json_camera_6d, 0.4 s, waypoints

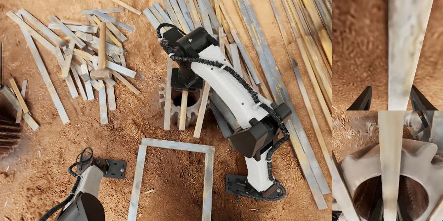R 71 -79 621, 4 29 96, 99 10 -7, 19. L 6 454 603, 6 19 98, -10 98 -19, 54. Camera 727, -6 -30 -95
{"right": {"position": [0.071, -0.079, 0.621], "rotation": [0.113, -0.953, 0.282, 0.993, 0.096, -0.074], "gripper": 0.019}, "left": {"position": [0.006, 0.454, 0.603], "rotation": [0.994, 0.083, -0.074, -0.096, 0.978, -0.185], "gripper": 0.054}}

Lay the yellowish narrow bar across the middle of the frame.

{"right": {"position": [0.057, -0.053, 0.540], "rotation": [-0.051, -0.983, 0.175, 0.994, -0.033, 0.103], "gripper": 0.000}, "left": {"position": [0.001, 0.425, 0.606], "rotation": [0.996, 0.080, -0.045, -0.084, 0.992, -0.091], "gripper": 0.054}}
